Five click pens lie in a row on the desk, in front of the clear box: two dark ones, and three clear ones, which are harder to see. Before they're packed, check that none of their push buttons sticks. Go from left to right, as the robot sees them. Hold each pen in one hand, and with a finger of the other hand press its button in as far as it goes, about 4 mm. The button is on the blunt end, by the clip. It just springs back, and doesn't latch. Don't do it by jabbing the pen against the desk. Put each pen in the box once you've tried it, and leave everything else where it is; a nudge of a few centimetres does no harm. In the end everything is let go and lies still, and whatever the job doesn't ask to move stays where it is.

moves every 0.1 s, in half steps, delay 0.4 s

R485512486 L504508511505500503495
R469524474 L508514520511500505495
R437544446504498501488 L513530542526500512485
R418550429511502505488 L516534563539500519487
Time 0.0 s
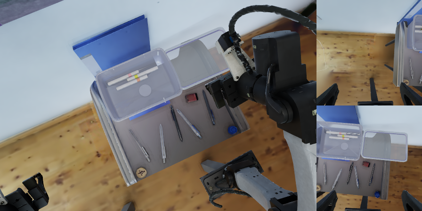C580 R542637288475588541587502550093 L423637224478588542588499547093

R404556420515504508484 L515540586551500526478
R402556426516512510490 L508532607563498531484
R400560435516518510486 L503528620572496535477
R397564441516522512491 L501520626578494537484
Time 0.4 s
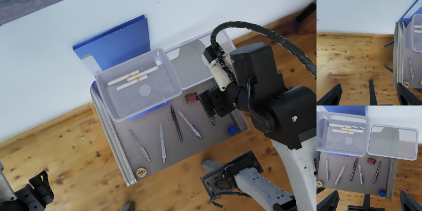C580 R534644280474590536584502555085 L426643226478586546589499546080

R400572446517524514486 L499508627582492536477
R401580450517524516490 L499496627586492537484
R404594455515522516485 L499486625588492535477
R405600457514520518490 L504484624590492536484
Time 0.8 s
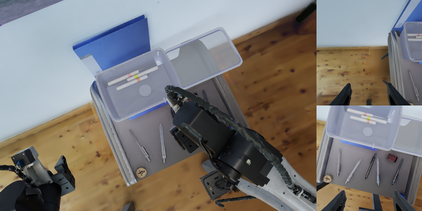C580 R517658262473590535579499562066 L433658238473573563591499541051

R412606465516518520486 L506474614589494533482
R415610468515516522491 L508466605591494534490
R430588482513514522491 L509456584583496530489
R440562492511512523495 L509448566576496526494
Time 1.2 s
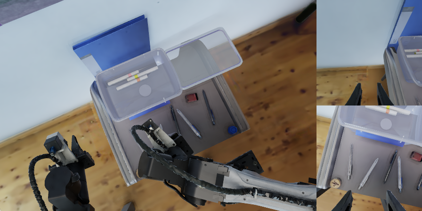C580 R503676249474588539579496561047 L437672253465550579592502539021

R454520504509510523500 L505434540561496519500
R467498509508508518500 L500420518550496514500
R479490510507506512500 L495414503539496509500
R489492510508506508500 L497442497525496506500
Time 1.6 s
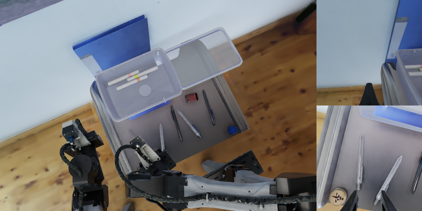C580 R495696241475587543580494559033 L439681267462527588592503539000

R494494509507504504500 L499466496515498506500
R498496508508504502500 L499476496511498505500
R501498506506502501500 L501484496507500504500
R501498504 L500494498
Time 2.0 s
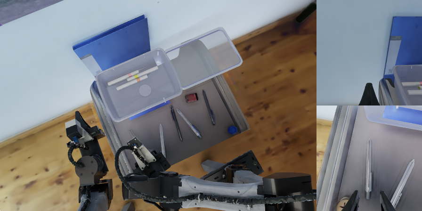C580 R490698241470584544582500557032 L439676272460508591592500540000

hold
hold
L500506500
L502506500
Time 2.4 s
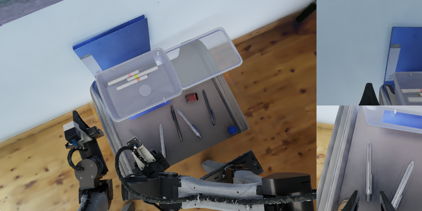C580 R490698242469583547583499556032 L439672271459501591591500541000

L502506500
L500504500
L500504500
L500504500
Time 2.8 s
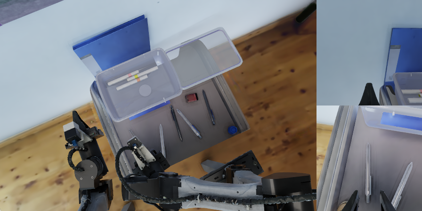C580 R490698242469582548583499556032 L439671271459501591591500541000

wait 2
R492508508
R486518517
R476538533
R467556546499500498500
R468564540
R467560527
R473546510497494503500
R479534503497494505500
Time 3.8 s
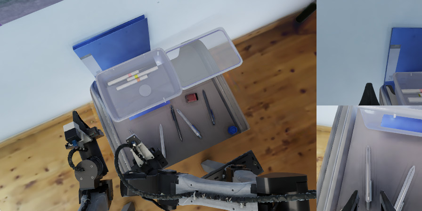C580 R488700245470582549584499554032 L439672271459501591591500541000

R484526498497496503500
R488524499495496503500
R492522498
R494522499
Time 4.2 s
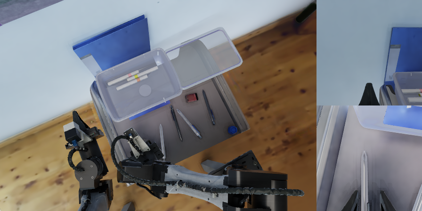C580 R486709250471582549584497554032 L439672271459501591591500541000

R496516499496496499468
R496514499496496499468
R500514500497498497488
R500514498497498497491
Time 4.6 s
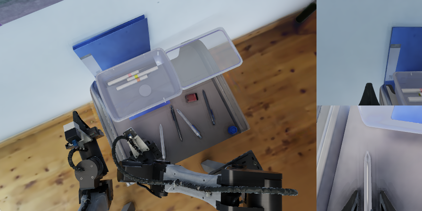C580 R485712250469582549584499554032 L439672271459501591591500541000

R500514498497498497491
R500514498497498497491
R500512500
R500512498
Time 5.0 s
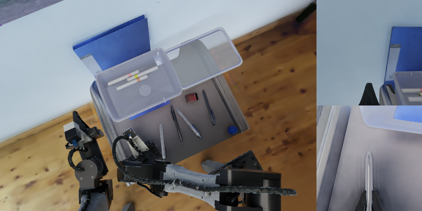C580 R484712250468581549584499555009 L439672271459501591591500541000

R502512499495498495491
R505512497495498495491
R505512497495498495491
R507512497497500495491
R509512496497500495491
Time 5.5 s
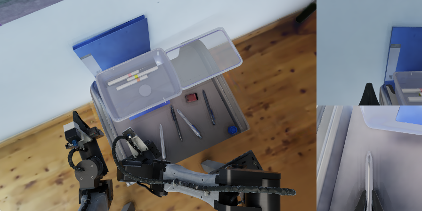C580 R483712250468581549584500555009 L439672271459501591591500541000

R509512496497500495491
R509512496497500493491
R509512496497500493491
R509510496497500493491
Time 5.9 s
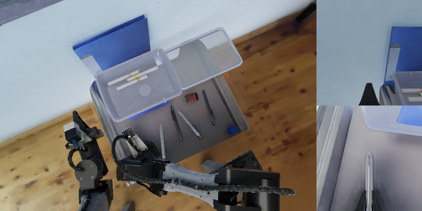C580 R483712250467581549584500555009 L439672271459501591591500541000

R509510496497500495491
R511512496497500495491
R508492494497500493491
R504472493497500493491
R508426481495490497491
R511382470492482500491
R504336484487464511491
R489308504485450519491
R483328547481438518491 L523500499500504500500
R479356571480428514491 L544498498500510500500
R470400592481422512491 L589496496500524500500
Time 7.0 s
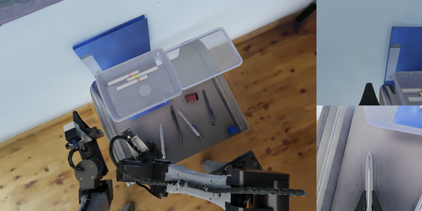C580 R485705248468584543581500559009 L439672271459501591591500541000

R459426595483418512491 L620490495502532499500
R452450591482418514491 L650480492504540499500
R450454589484420517491 L662476493504542499500
R459452562489432520491 L664478493504542499500
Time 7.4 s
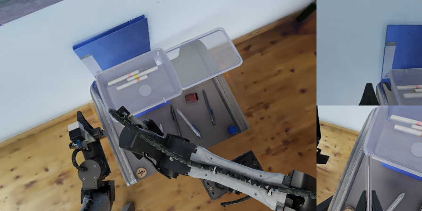C580 R481680261452583526567515573009 L444673271463503593593501537000

R469450536492444519491 L664482493502542499500
R484456496494460515491 L639482529502534499500
R489458477497472512491 L618478567505526497500
R497464470498482508491 L572484585504514499500
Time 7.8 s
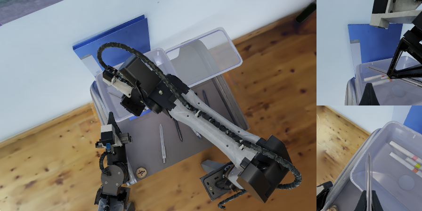C580 R475677285444583502542527587009 L470673270487503599599501513000

R495464478501488506491 L540494575500506498500
R493464486503492507491 L519496543
R490464489502494509491 L511494521
R494470492503496507491 L506494510
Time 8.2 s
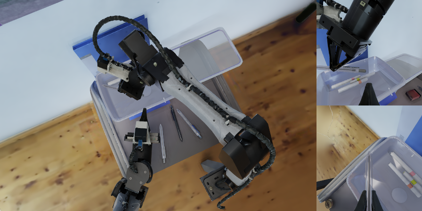C580 R472675289442580489526532591009 L493671275506502600600501494000

R496478493 L504494507
R497482493 L504492507
R497484495 L504492507
R499486498 L504492507
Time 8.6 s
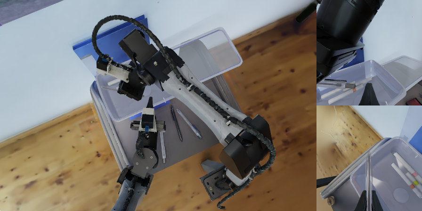C580 R472674288441579486523533592009 L496671282507502600600501493000

R500486500 L503494507
R502488500
R501492502
hold
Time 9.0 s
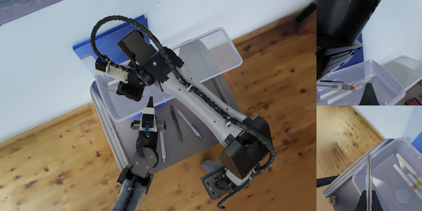C580 R472673287441579485521533592009 L496671282508502600600500492000

hold
hold
hold
hold
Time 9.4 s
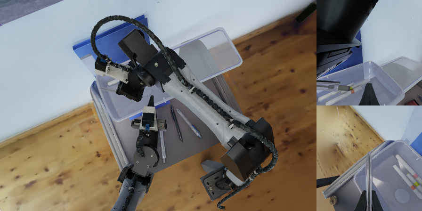C580 R472671287440578486521532592009 L497671283508502600600500492000

hold
L491500502500498500500
L483500504500496500500
L472500506500494500500
L470500507500492500500
L468500505500492500500
L470500505500492500500
L470500505500492500500
L466500504500490500500
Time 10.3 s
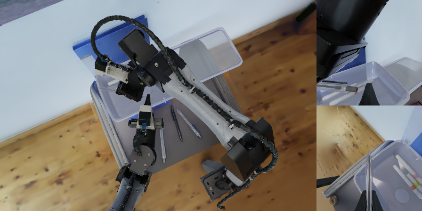C580 R472671287440578486521532592009 L493671284506502600600500494000

R502504499 L468500505500490502500
R503506497 L470502503500490502500
R505508495 L473502502500490502500
R506508493 L473502500500490502500
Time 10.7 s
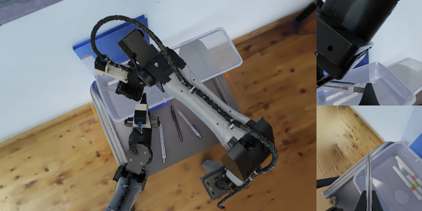C580 R471670288439578487520532593009 L491670285505502600600500495000

R507508496 L473502500500488502500
R507508496 L473502500500488500500
R505508497 L475502500500490500500
R505508497 L475502500500490500500
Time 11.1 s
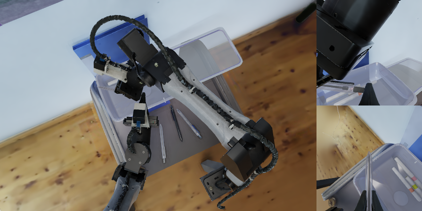C580 R471670288438577487520531593009 L490670285506502600600500494000

R505508497 L478502499500490500500
R505506497 L484502498500492500500
R505508495 L486502499500492500500
R505508495 L486502499500492500500
R507508496 L488502499500494500500
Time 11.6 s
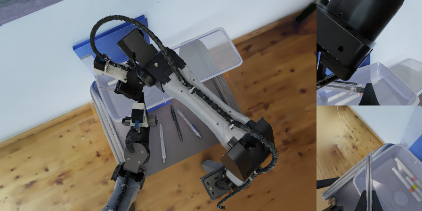C580 R471670288438577488520531593009 L489670285505502600600500495000

R507508496 L490502500
R509508496 L490502500
R509508496 L490502500
R509508496 L492502500
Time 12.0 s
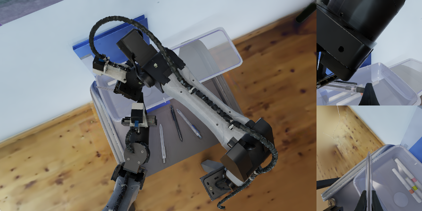C580 R470670288438577488519531593009 L489670285503501600600500497000

R509508496 L492502500
R509508498 L492502500
R509508498 L492502500
R509508498 L492502500
R509508498 L492502500
R509508498 L492502500
R509508498 L492502500
R509508498 L509502496500500502500
R509508498 L527502492500504502500
R515520499497494495491 L536502459
R520532503499484498491 L546502429
R530558513502466500491 L496498411500492500500
R535578525507450506491 L449476412504482499500
R524592528511432515491 L423458451511486496500
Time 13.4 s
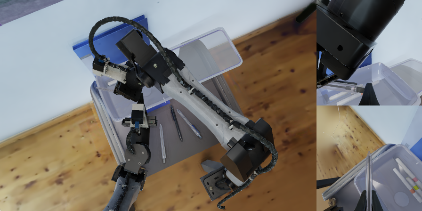C580 R470670287439578486519532593009 L489671284502501600600500498000

R511596521513418524491 L413456488511490496500
R493580519515412530491 L418466516509498496500
R484568517516412535491 L438476520506506499500
R474562514517434533491 L478478524506518499500
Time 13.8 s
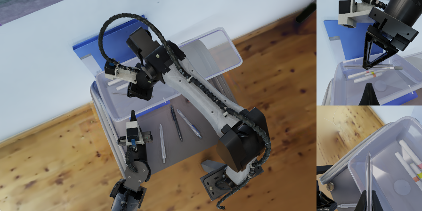C580 R480682287450582474512537592009 L479674271485506599599503515000

R471564510514458530491 L510478527506528499500
R471554510512478526491 L546478531506536499500
R468548513513488524491 L564478532506540499500
R465540518513492524491 L577478532506540499500
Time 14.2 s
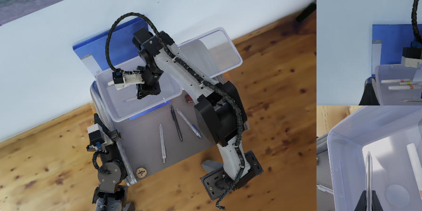C580 R485699288462581455477539589009 L453672269460504592592501540000

R462534522513494524491 L577480532504540499500
R462524524513496524514 L575480530504540499500
R462516522513496524513 L575480530504540499500
R462512520511496521511 L566484524504536499500
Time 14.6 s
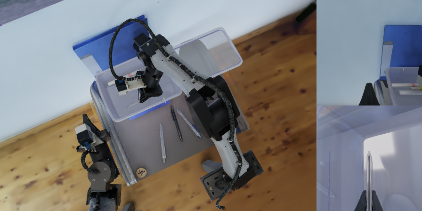C580 R486706287465579450466539586009 L447672269457504590590501543000

R464510520511496521500 L557490520502530500500
R465510518511496521500 L544492512502524500500
R465510518511498521500 L531494509502518500500
R467508517510498519500 L521494505502514500500
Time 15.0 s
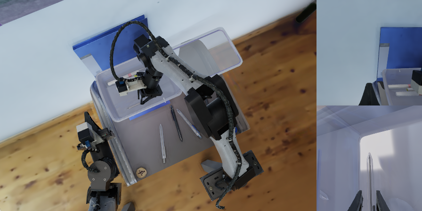C580 R486709287465579450465538586021 L449670271461503592592500539000

R474506516509498514500 L514494503502510500500
R480504516508500510500 L508496502
R487500513506500508500
R492498508
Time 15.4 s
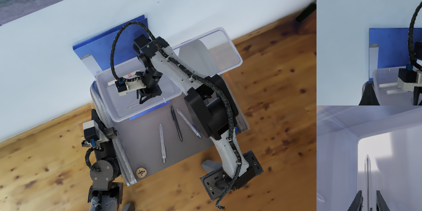C580 R484709288462579451463535586021 L454670272470502595595500530000

R497498503
L496498499
L496498499
L496498499
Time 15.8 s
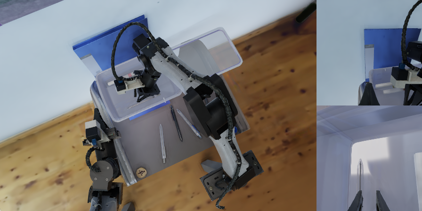C580 R482710290458578454461531587021 L456670273474502596596500526000

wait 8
R502478499
R502456499
R500416500502516499500
R496376507509530498500
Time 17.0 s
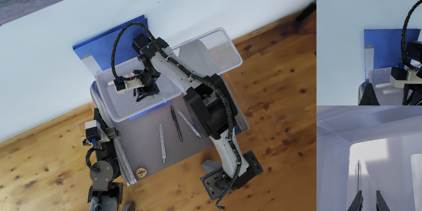C580 R481710290457578454461530587021 L456669273474501597597500526000

R497354503513552497500
R501354494515568495500
R510386476514580491500
R511414472517586490500
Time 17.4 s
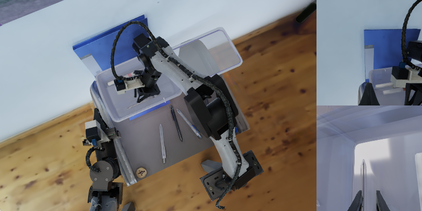C580 R482706289458578454464532587021 L456669273474501597597500526000

R516442459516590492500
R521456456520594492500
R527468447524596495505
R529472445527598498505
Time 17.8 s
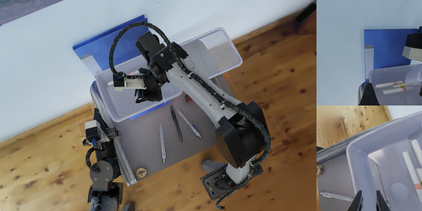C580 R485685283450581471491529595021 L456669273474501597597500526000

R532476442529602501500
R534476444528606503500
R534480451528608503500
R539486456528612504500
